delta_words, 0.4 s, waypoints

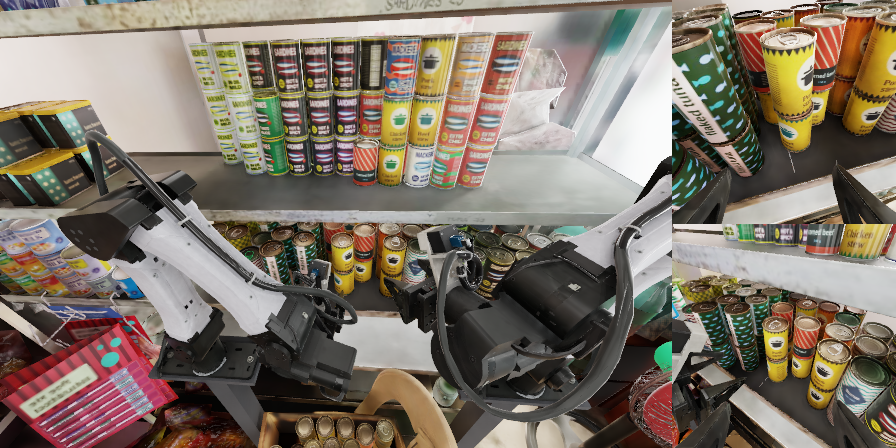R 109 338 301, -47 24 85, 87 -1 49, 72. L -43 451 359, 25 30 92, 95 10 -29, 72. Camera 570, -2 60 80, 100 4 0

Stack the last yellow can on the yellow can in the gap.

R right 0 tipaway 0 open 1 L right 10 up 20 near 9 tipaway 2 tipright 7 open 1
